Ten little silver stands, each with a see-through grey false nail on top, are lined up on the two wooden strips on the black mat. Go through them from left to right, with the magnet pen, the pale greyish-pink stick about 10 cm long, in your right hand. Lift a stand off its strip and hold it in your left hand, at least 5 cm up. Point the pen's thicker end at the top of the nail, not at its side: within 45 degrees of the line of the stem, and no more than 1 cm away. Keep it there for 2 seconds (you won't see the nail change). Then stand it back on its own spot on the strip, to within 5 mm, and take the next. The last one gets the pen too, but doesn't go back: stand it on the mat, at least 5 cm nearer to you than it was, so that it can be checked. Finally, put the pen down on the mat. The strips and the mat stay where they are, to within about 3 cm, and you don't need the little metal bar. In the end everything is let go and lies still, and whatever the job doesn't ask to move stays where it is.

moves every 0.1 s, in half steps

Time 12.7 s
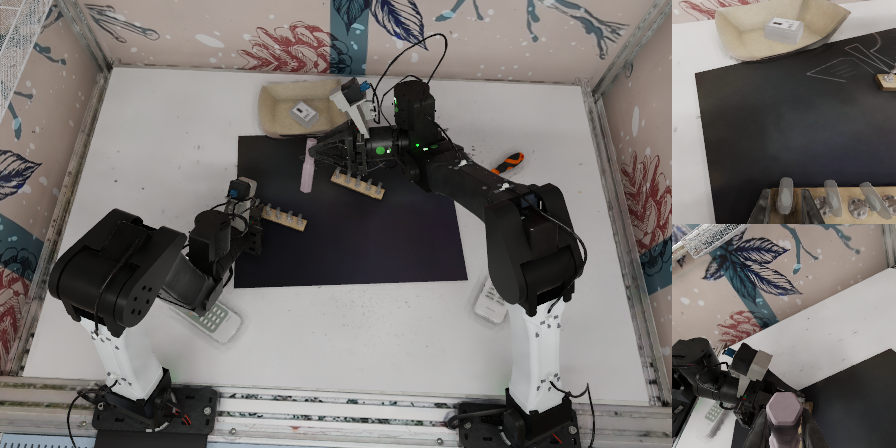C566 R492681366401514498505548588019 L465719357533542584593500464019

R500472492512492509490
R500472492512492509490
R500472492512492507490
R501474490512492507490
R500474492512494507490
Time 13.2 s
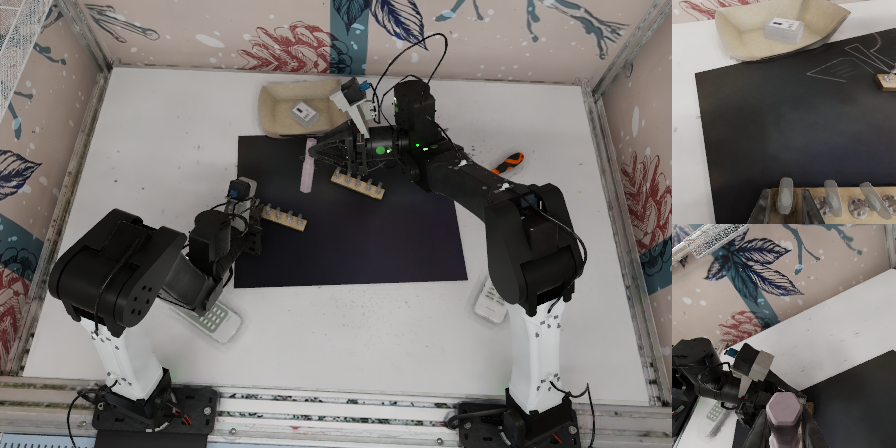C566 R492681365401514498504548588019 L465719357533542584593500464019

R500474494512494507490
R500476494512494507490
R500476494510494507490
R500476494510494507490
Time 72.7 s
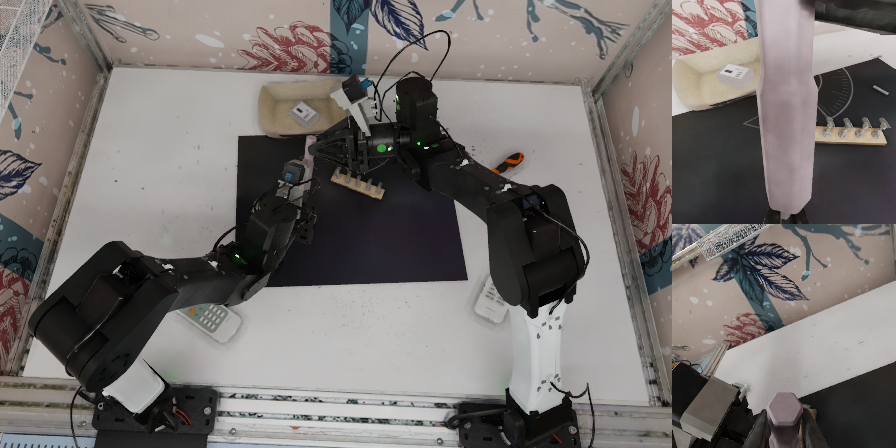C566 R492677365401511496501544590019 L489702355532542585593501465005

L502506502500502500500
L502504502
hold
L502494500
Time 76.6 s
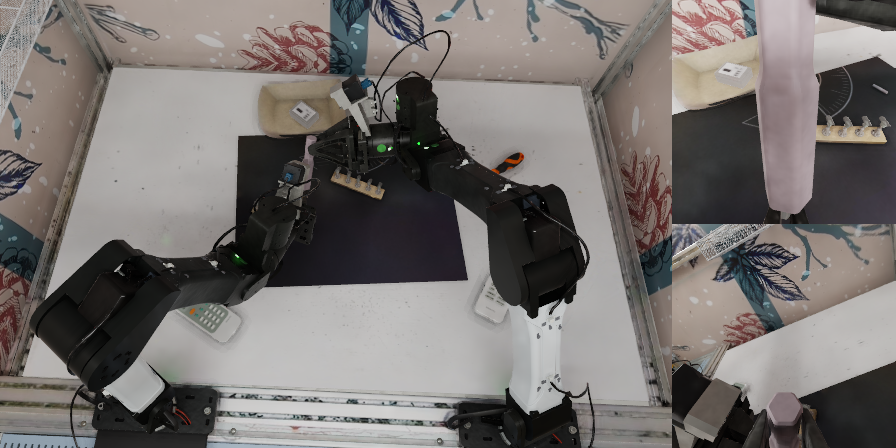C566 R492677365401511496501544590019 L490703356532542585593501464005

hold
hold
hold
hold
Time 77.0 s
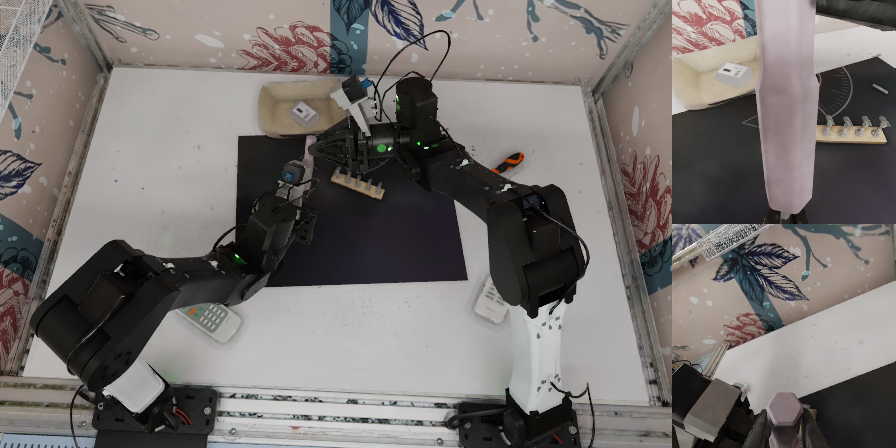C566 R492677365401511496501544590019 L490703356532542585593501464005

hold
hold
hold
hold
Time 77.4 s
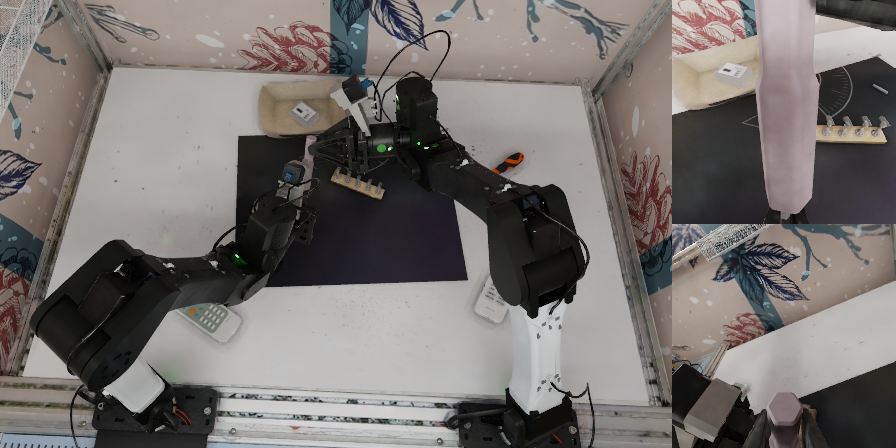C566 R492677365401511496501544590019 L490703356532542585593501464005

hold
hold
hold
hold
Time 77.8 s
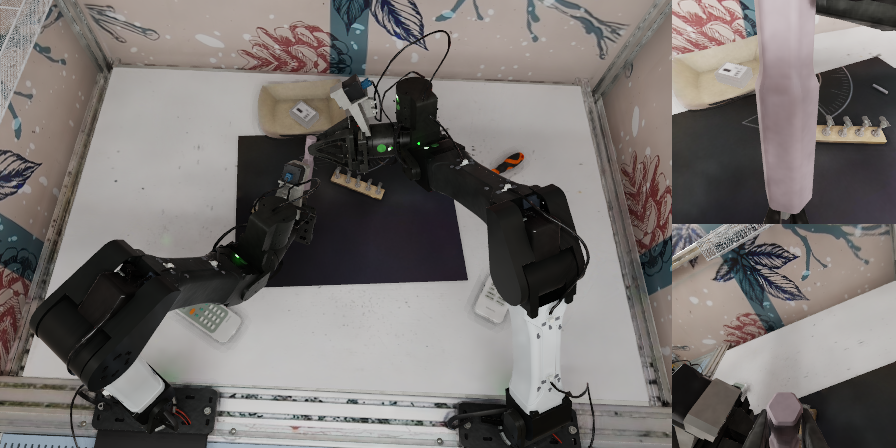C566 R492677365401511496501544590019 L490703356532542585593501464005

hold
L489502487
L475506473502498498500
L456512454
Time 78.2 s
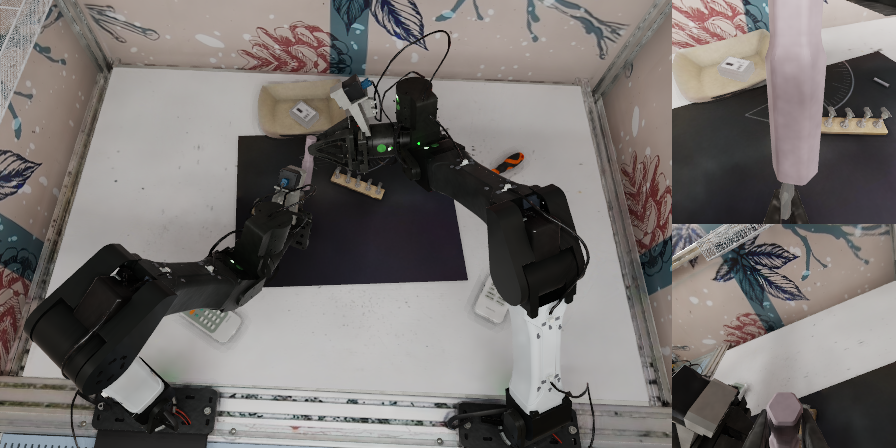C566 R492677365401511496501544590019 L488704353532543584593501464005

L447514443
L462532468502500498500
L480550497500500500500
L501552526502500498500
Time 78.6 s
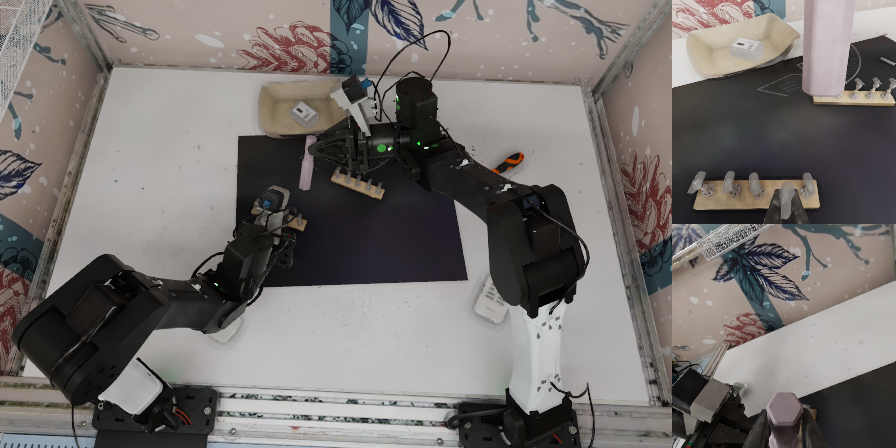C566 R492677365401511496501544590019 L481710347532543584593501464005

L508556530
L513540525
L513524523506500494500
L511512521506500494500
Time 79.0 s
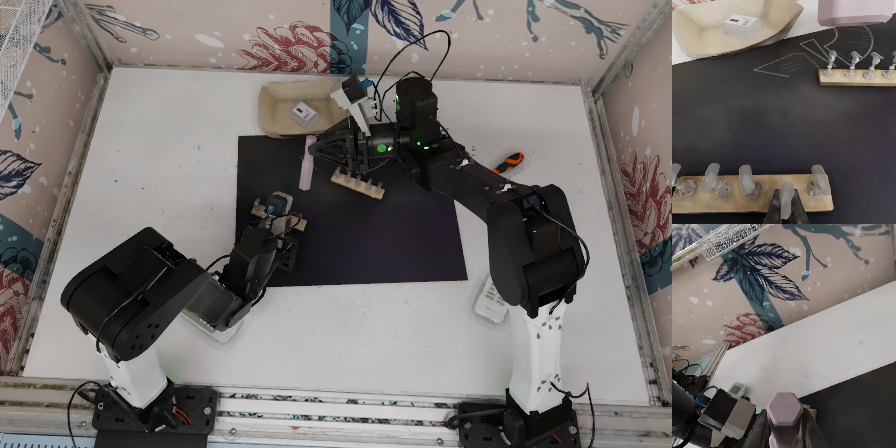C566 R492677365401511496501544590019 L481718348532545584593501464005

L507510516506498496500
L505506514
L503506512
L503506510
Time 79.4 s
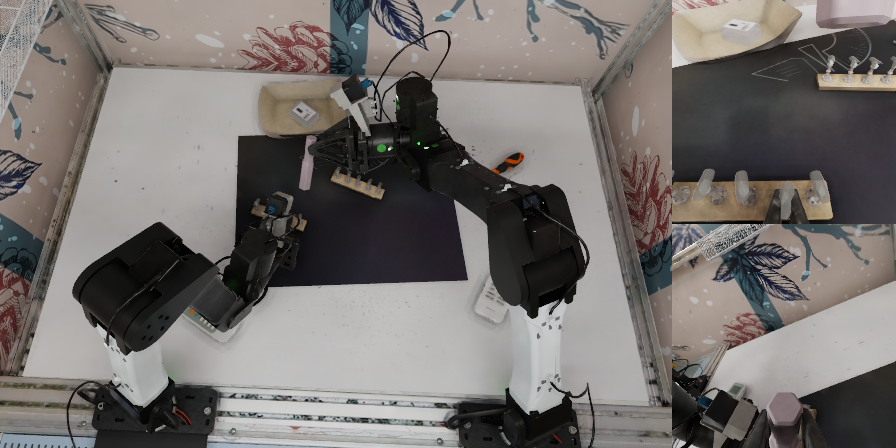C566 R492677365401511496501544590019 L482718349533542585593500464005

L503508510
L502510508
L502512508
L502512506
L502512506
L502512506
L502512508
L502512506
L502514506
L502514506
L501516512
L501520516496498502500
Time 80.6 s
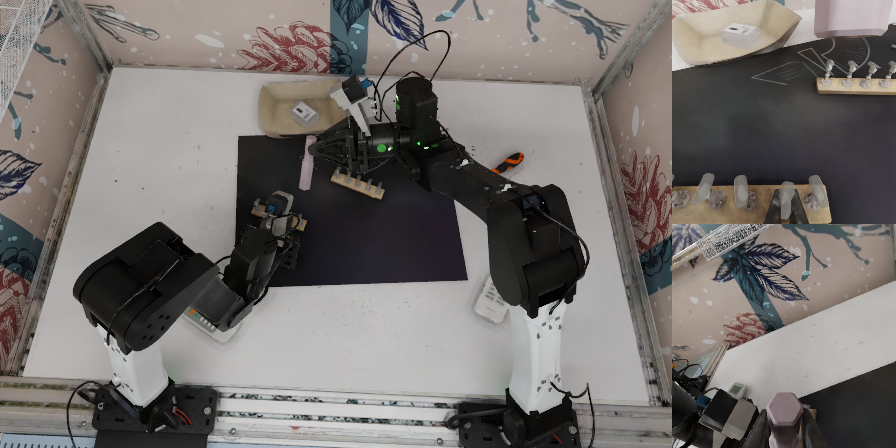C566 R492677365401511496501544590019 L482718349533541585593500464005

L501518516
L499516512
L498512506
L498508500
L496508500
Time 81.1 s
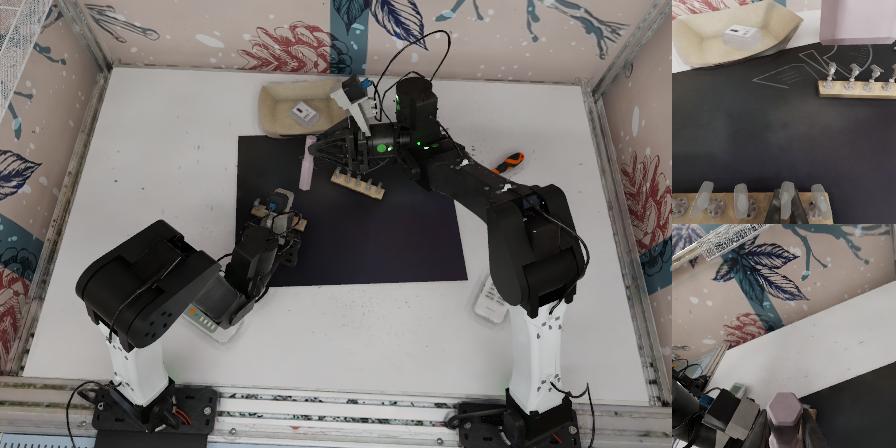C566 R492677365401511496501544590019 L482718351532541585593500464005

L498508500
L498508500
L498508500
L498508500
L498508500
L498508500
L498508500
L498508500
L498508500
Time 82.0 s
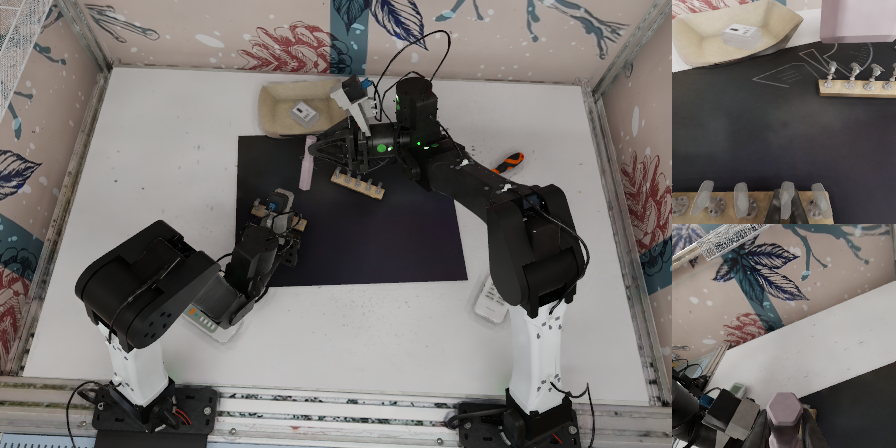C566 R492677365401511496501544590019 L482718350532541585593500464005

L498508500
L500506502
L500504502
hold
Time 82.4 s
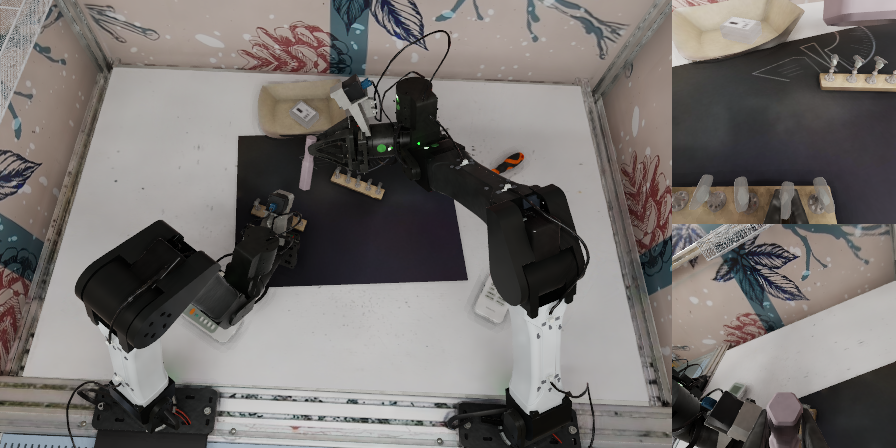C566 R492677365401511496501544590019 L482719350532543584593501464005

L502498504
L502498504
L502500504
L502498504
L502498504
L502498504
L502498504
L502498504
L502496504502500498514
L502492504502500496513
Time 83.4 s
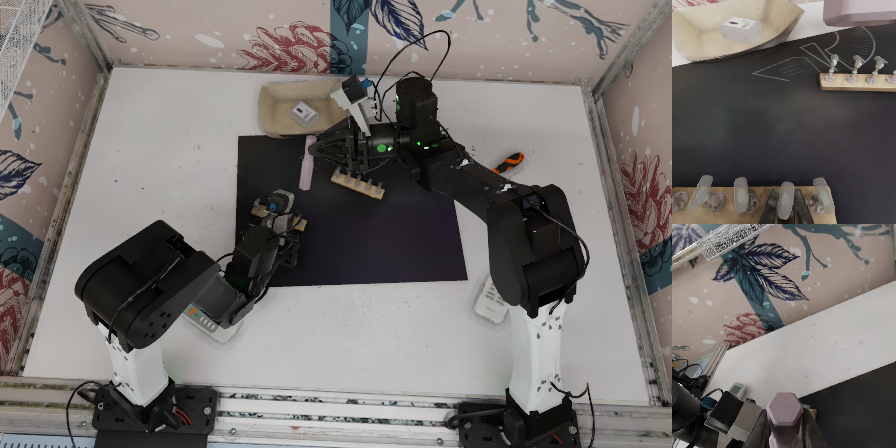C566 R492677365401511496501544590019 L482719350532543584593501464010

L504488506504500496508
L504484506504500496500
L500478498506500494500
L497474490506502494500
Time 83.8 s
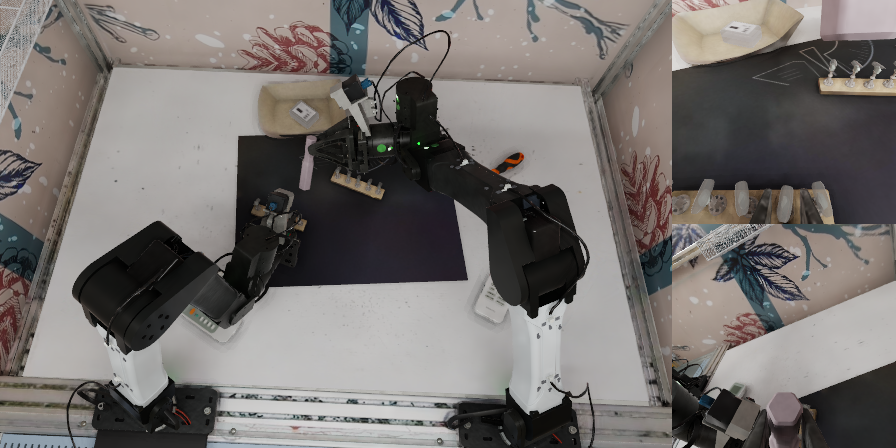C566 R492677365401511496501544590019 L482717350532542585593500464018

L493476480504502494500
L491478474504504494500
L494500454498502500500
L497522434492502506500
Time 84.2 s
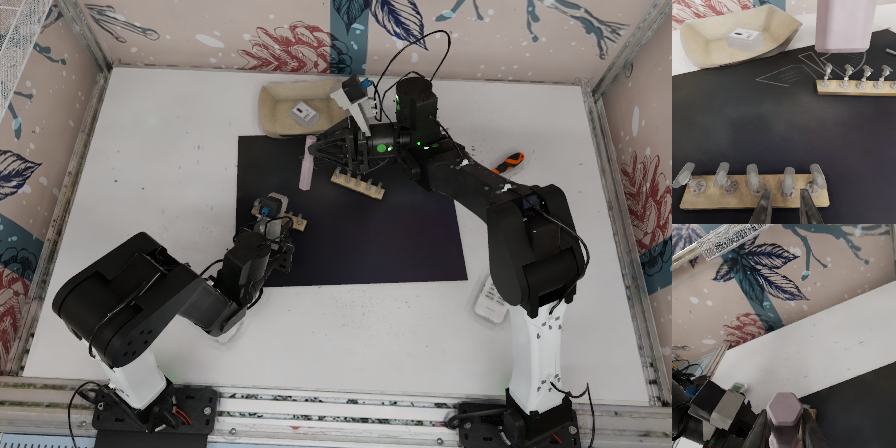C566 R492677365401511496501544590019 L480715345534541585593500463018

L516530453490500507500
L525532485492496508500
L511524519496490506500
L500524532498486504500
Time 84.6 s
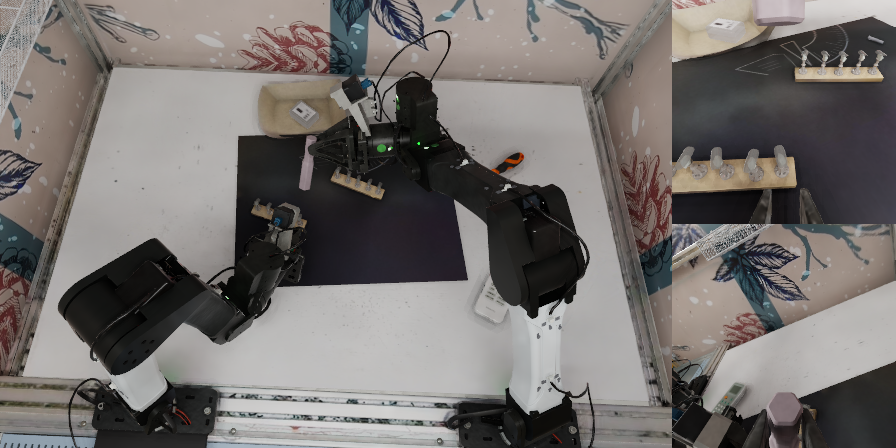C566 R492677365401511496501544590019 L485717343535543583592501461018

L497518524498490502500
L503508518500496498500
L499504514
L497508510
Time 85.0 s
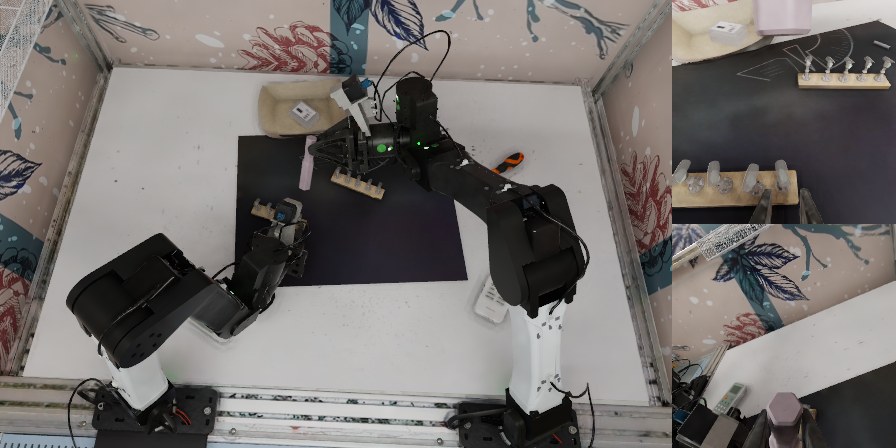C566 R492677365401511496501544590019 L486717345533542584593501463018

L498512506
L500512504
L500512504
L500510504
L500510504
L500510504
L500510504
L500510504
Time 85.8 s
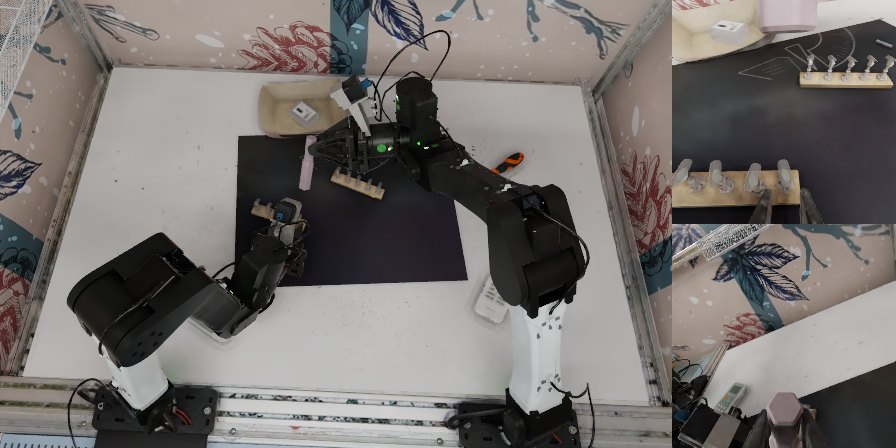C566 R492677365401511496501544590019 L485717345533543584593501463018

L500508504
L502504504
L502498502
hold
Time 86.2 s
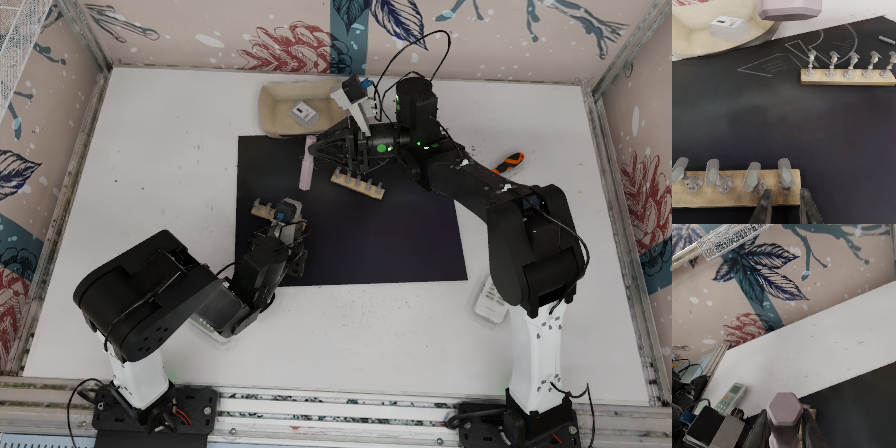C566 R492677365401511496501544590019 L485718345533543584593501463018

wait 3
L502502504
L504506508502498500500
L507506512
L507506516
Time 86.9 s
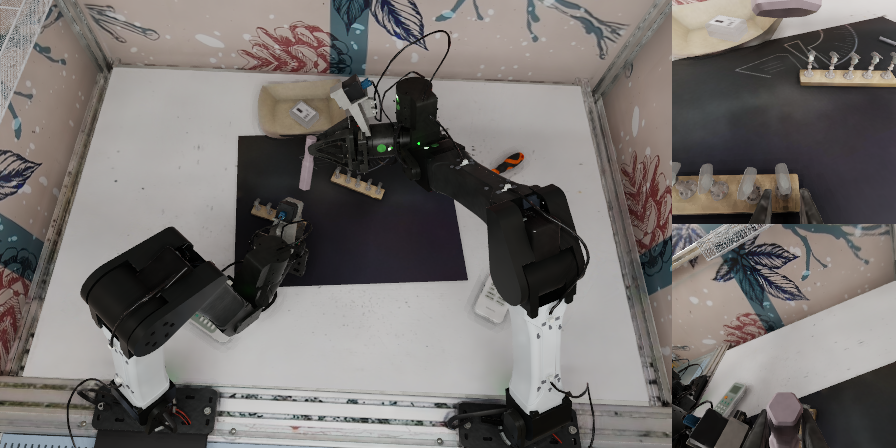C566 R492677365401511496501544590019 L486719346533543584593500463018

L505500516
L501498514
L500500508
L498504504
